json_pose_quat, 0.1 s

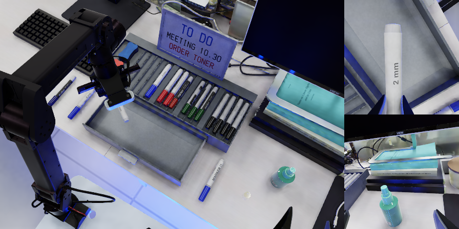R 241 -256 164, 98 19 -8, 18 -97 -17, 88. L 308 308 128, -15 -21 -96, -81 59 0, 14. Camera 25 -26 867, 38 21 -90, 48 -88 0
{"right": {"position": [0.241, -0.256, 0.164], "rotation": [0.125, -0.733, -0.008, -0.668], "gripper": 0.088}, "left": {"position": [0.308, 0.308, 0.128], "rotation": [0.118, 0.450, -0.883, 0.061], "gripper": 0.014}}

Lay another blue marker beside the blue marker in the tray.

{"right": {"position": [0.241, -0.256, 0.165], "rotation": [0.125, -0.733, -0.008, -0.669]}, "left": {"position": [0.322, 0.305, 0.125], "rotation": [0.111, 0.536, -0.834, 0.072], "gripper": 0.000}}
